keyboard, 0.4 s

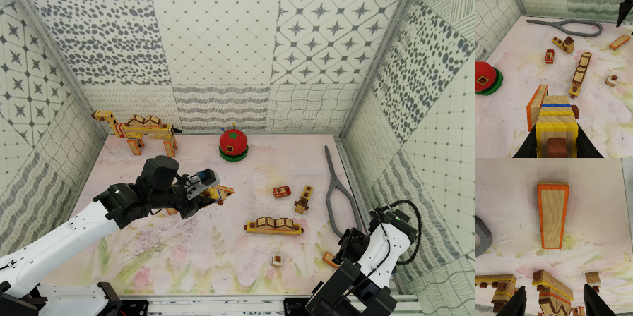R 312 775 253, -26 95 18, -53 1 -85, 57. L -81 609 357, 71 61 37, 36 14 -92, 31. Camera 869, 0 77 63, 100 0 0

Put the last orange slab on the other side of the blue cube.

R> d7 f18 s2 k1 e2 l1 L> x31
